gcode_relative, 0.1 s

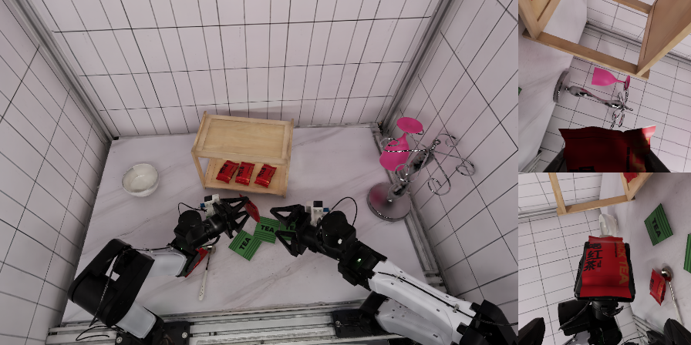R 234 -57 206, 56 78 -29, -30 -14 -94, 91. L 310 25 168, 54 -84 -6, 31 13 94, 50. Camera -99 10 948, 56 -3 -83, -7 -100 -1

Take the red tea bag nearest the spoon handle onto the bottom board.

T1 G91 G1 X0.0 Y0.0 Z0.0 A0.0 B0.0 C0.0 S91.8
T2 G91 G1 X0.0 Y0.0 Z0.0 A0.0 B0.0 C0.0 S35.8
